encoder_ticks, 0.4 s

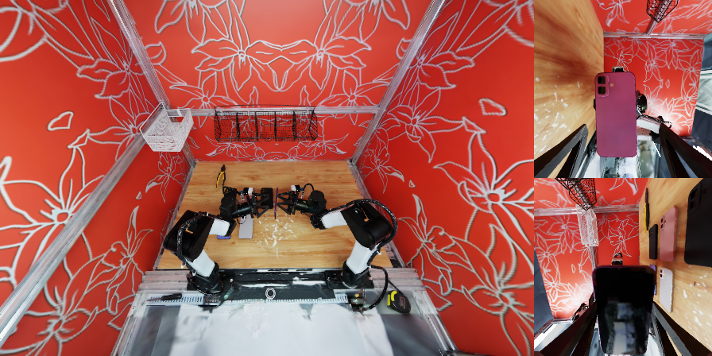R joints 28 102 35 64 -46 90, 319 -6 158, 29 95 -4, -5 -2 -100, 71. L joints -18 94 26 66 51 -90, 298 56 171, 32 -95 -1, 2 0 100, 92. Camera -142 51 867, 65 0 -76, -1 -100 -1
2364,3211,2452,2773,1520,3076,71,1840,3116,2345,2800,2634,1024,92

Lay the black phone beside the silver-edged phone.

2368,3200,2454,2787,1523,3076,59,1839,3117,2345,2802,2635,1024,94
